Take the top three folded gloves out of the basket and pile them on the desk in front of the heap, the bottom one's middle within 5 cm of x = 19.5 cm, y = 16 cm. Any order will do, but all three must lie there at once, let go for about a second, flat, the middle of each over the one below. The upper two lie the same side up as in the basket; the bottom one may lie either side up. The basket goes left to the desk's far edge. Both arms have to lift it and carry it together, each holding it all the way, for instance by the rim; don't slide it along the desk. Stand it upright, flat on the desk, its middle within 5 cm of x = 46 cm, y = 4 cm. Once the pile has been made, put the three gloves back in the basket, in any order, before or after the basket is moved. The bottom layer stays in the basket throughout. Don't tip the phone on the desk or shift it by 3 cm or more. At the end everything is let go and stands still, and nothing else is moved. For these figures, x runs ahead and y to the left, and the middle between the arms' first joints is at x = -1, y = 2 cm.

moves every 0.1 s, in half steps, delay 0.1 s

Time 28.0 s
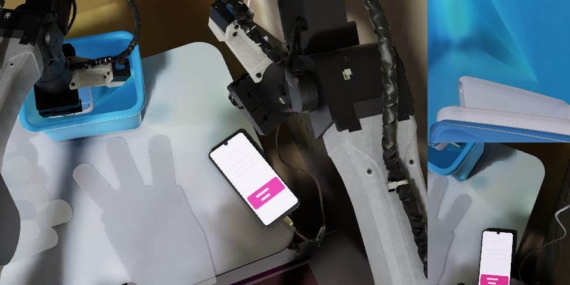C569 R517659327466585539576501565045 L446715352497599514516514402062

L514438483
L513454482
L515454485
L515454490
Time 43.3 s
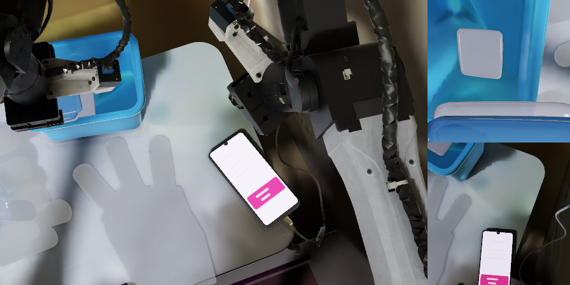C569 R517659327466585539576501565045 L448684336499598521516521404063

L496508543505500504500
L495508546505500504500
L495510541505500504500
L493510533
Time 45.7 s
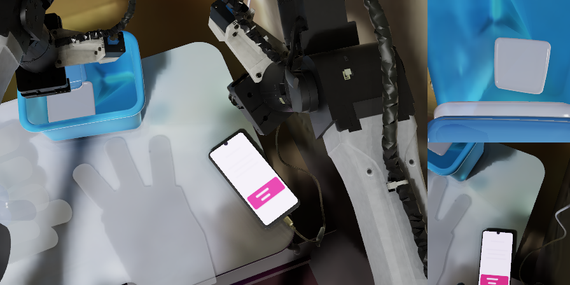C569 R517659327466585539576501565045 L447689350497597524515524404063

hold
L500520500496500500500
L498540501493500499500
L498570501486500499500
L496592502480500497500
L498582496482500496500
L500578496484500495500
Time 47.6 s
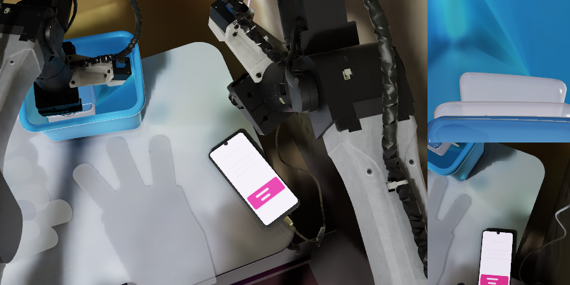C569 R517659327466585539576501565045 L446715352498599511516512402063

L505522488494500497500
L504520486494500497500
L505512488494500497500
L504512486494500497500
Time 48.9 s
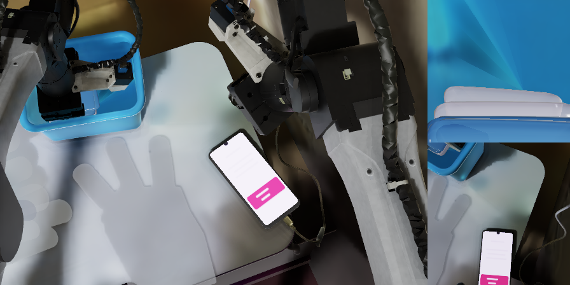C569 R517659327466585539576501565045 L447719350500600509516509402063

hold
hold
hold
hold
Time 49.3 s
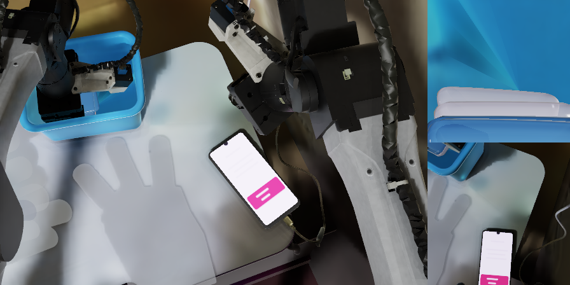C569 R517659327466585539576501565045 L447719350499600508516508402063

L499496503
L501496502
L501496502502500499514
L501496502502500499506
L499498503
L499496503
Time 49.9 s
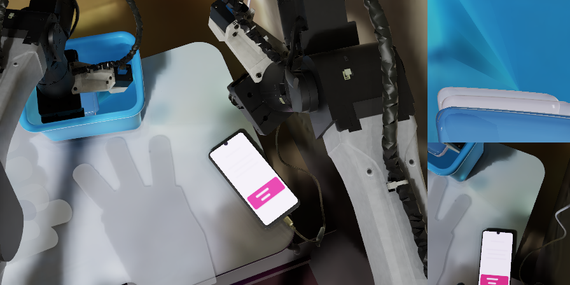C569 R517659327466585539576501565045 L447719350499600508516508402069

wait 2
L501498502
L502488504
L502478504
L501458502503500501500
L501440502505500502500
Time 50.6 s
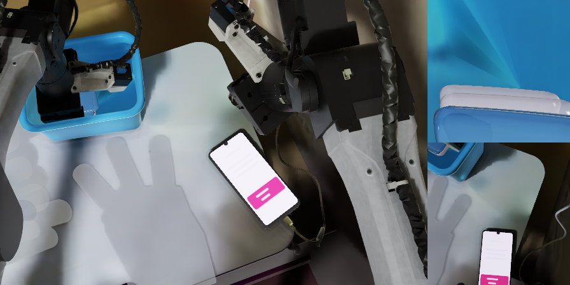C569 R517659327466585539576501565045 L447717350500600509516509402069

L499420498508500502500
L500402496513500502500
L500372496521500505500
L501346497528500505500
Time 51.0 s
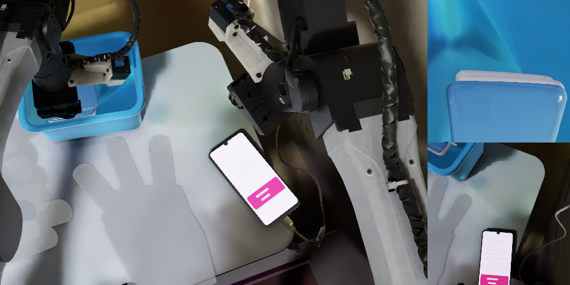C569 R517659327466585539576501565045 L447712350500600510516510402069

L502336487529500507500
L504340478527500508500
L504372470520500507500
L508398468515500506500
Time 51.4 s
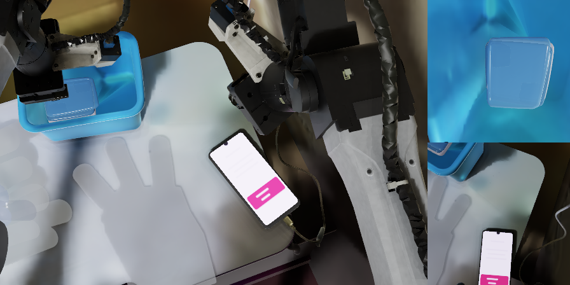C569 R517659327466585539576501565045 L446689349498597523516523404069

L506434478509498504500
L503456485505498504500
L502468492505498504500
L503470496506498503500
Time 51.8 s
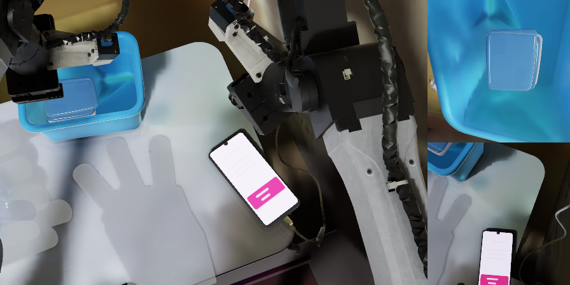C569 R517659327466585539576501565045 L446684346498597524515524404069

L504474498506498503500
L504474498506498503500
L504474498506498503500
L502476499507498501500
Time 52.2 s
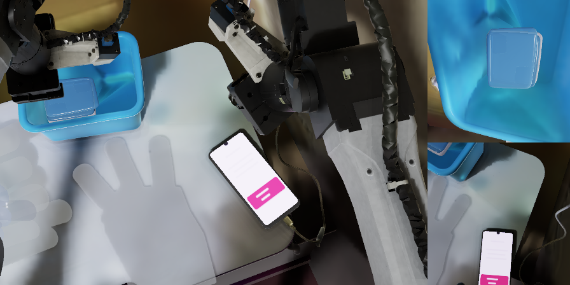C569 R517659327466585539576501565045 L447683346496597524515525404069

L500480500
L497488499
hold
L498510501
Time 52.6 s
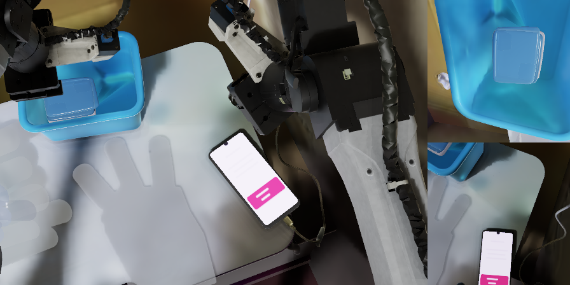C569 R517659327466585539576501565045 L447680346496596527516528405069

L498512501
L498512501
L501508502
L501506502
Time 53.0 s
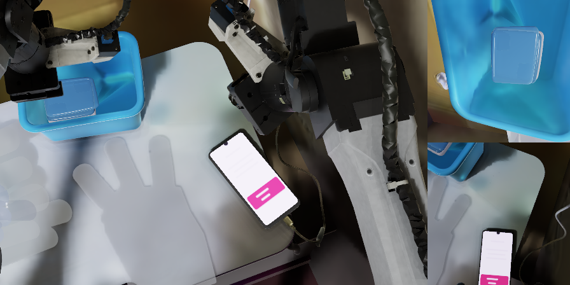C569 R517659327466585539576501565045 L447680345496596527516527405069

L501504502
L501504502
hold
hold
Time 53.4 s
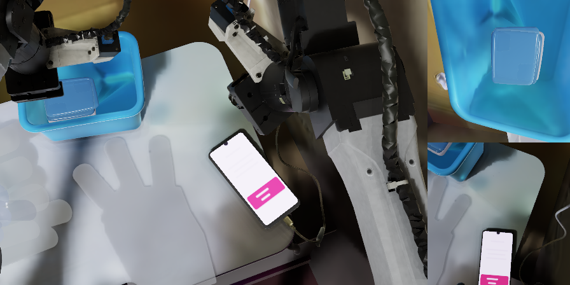C569 R517659327466585539576501565045 L447681346496596527516527405069

hold
hold
hold
hold
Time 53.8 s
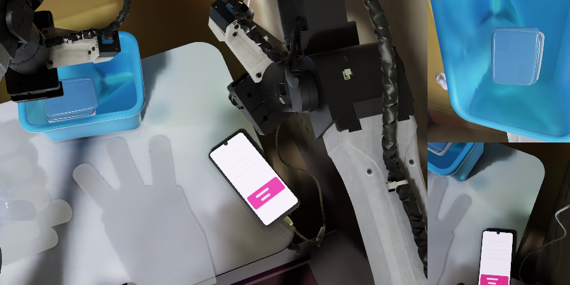C569 R517659327466585539576501565045 L447681346496596527516527405069

hold
hold
hold
hold
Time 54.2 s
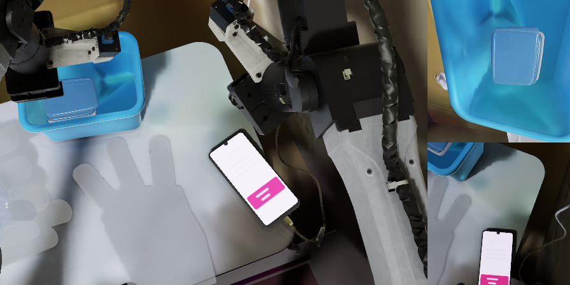C569 R517659327466585539576501565045 L447681346496596527516527405069

hold
hold
hold
hold
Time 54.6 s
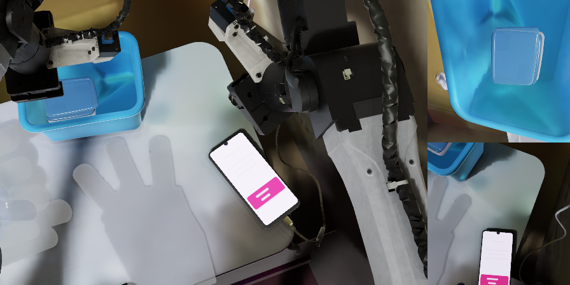C569 R517659327466585539576501565045 L447681346496596527516527405069

done
